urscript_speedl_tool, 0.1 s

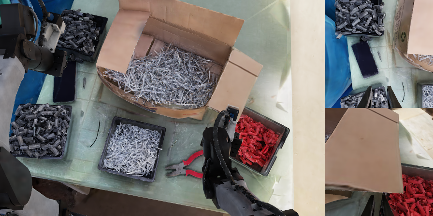R 182 814 291, 31 49 82, 94 -3 -34, 13. L -276 693 422, 13 89 43, 96 0 -27, 24. Camera 896, 0 92 39, 100 0 0

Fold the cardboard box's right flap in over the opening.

speedl(in_tool([0.088, -0.007, -0.093, -0.01, -0.10, -0.06]), a=5) # right
rq_move(218) # right
speedl(in_tool([0.000, 0.000, 0.000, 0.00, 0.00, 0.00]), a=5) # left
rq_move(190) # left
